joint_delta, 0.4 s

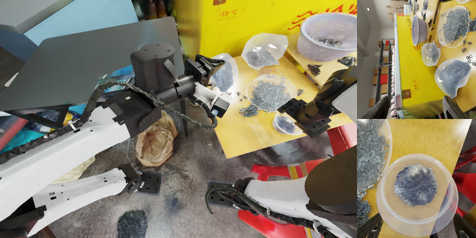R joints -35 95 64 -41 6 17, 286 -416 85, 20 -26 -94, -79 -61 0, 93. L joints -37 71 53 5 15 93, 308 -83 301, 60 -77 -21, -14 16 -98, 69. Camera 44 -36 548, 43 15 -89, 12 -99 -11

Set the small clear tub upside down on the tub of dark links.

R502484515469500503501 L500500500500500500501
